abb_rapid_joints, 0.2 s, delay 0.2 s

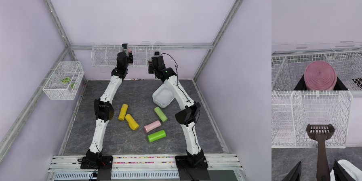R joints 27 133 149 -47 23 13, 576 -85 328, 88 2 -47, 1 -100 -1, 50. L joints -19 140 149 -6 -8 -3, 671 108 390, 98 -17 4, -18 -98 5, 39. Camera -118 58 896, 63 -1 -78, -1 -100 0
T_ROB_R: MoveAbsJ [26.7,132.5,148.6,-46.7,23.0,13.3], vmax, fine, tool0;
T_ROB_R: g_MoveTo 49.8;
T_ROB_L: MoveAbsJ [-19.0,140.3,148.7,-5.6,-8.2,-3.2], vmax, fine, tool0;
T_ROB_L: g_MoveTo 38.9;

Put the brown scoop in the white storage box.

T_ROB_R: MoveAbsJ [25.7,135.1,151.9,-48.6,21.9,12.1], vmax, fine, tool0;
T_ROB_R: g_MoveTo 50.2;
T_ROB_L: MoveAbsJ [-18.0,144.4,153.6,-7.9,-5.5,-5.0], vmax, fine, tool0;
T_ROB_L: g_MoveTo 0.0;
